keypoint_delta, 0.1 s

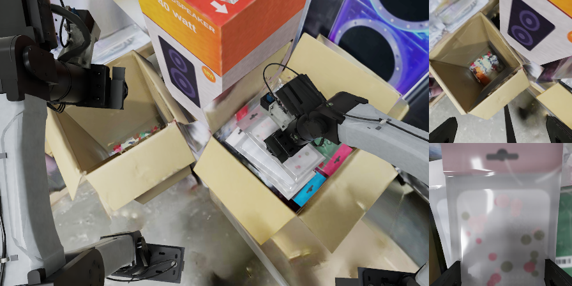R 148 709 306, -21 96 20, 76 3 65, 81. L -227 463 308, 5 88 47, 99 0 -10, 92. Camera 1200, -3 92 39, 100 3 0

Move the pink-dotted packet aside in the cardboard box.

R487495477509500524496496499 L500500500
